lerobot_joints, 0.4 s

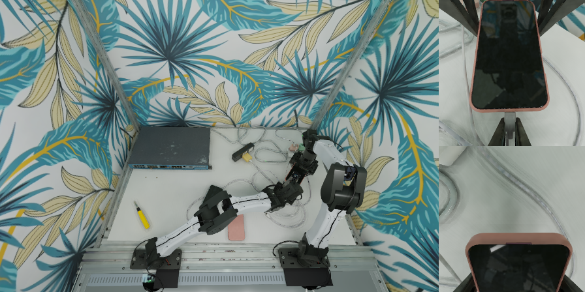R joints -8 111 90 -62 4 30, 386 -376 87, 7 -9 -99, -63 -78 2, 74. L joints -70 148 120 -9 -23 -19, 295 -302 62, 61 -55 -57, -65 -76 5, 9. Camera -106 59 897, 62 -2 -78, -1 -100 1
{"right_j1.pos": -8.5, "right_j2.pos": 111.2, "right_j3.pos": 89.6, "right_j4.pos": -62.0, "right_j5.pos": 4.5, "right_j6.pos": 30.3, "right_grip.pos": 80, "left_j1.pos": -69.5, "left_j2.pos": 147.6, "left_j3.pos": 119.9, "left_j4.pos": -9.0, "left_j5.pos": -22.8, "left_j6.pos": -18.6, "left_grip.pos": 10}

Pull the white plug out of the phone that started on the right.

{"right_j1.pos": -12.1, "right_j2.pos": 112.7, "right_j3.pos": 96.2, "right_j4.pos": -55.4, "right_j5.pos": 9.1, "right_j6.pos": 26.6, "right_grip.pos": 64, "left_j1.pos": -71.8, "left_j2.pos": 145.5, "left_j3.pos": 114.4, "left_j4.pos": -14.6, "left_j5.pos": -23.9, "left_j6.pos": -20.3, "left_grip.pos": 0}
